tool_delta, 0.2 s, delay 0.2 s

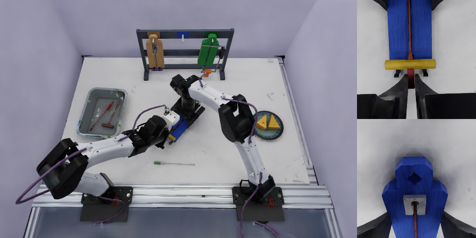R 13 949 481, 0 100 2, 78 1 -63, 72. L -64 916 384, 42 73 54, 78 0 -62, 10. Camera 966, -1 89 46, 100 1 0

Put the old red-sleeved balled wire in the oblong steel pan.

R499501503499498500459 L504501500499499500490
